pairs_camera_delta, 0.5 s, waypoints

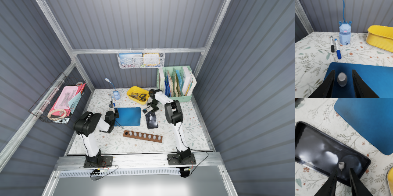R 32 140 989, -24 74 62, -63 -61 48, 27. L -317 113 1007, -11 -52 85, 99 -10 7, 41. Camera 892, -1 -63 -77

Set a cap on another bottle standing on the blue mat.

R: position x=+6 y=+17 z=+13 rotation rx=-1.6 ry=+1.5 rz=-0.6 grip=+1 | L: position x=-1 y=+16 z=+7 rotation rx=-2.3 ry=+0.0 rz=+0.0 grip=+1
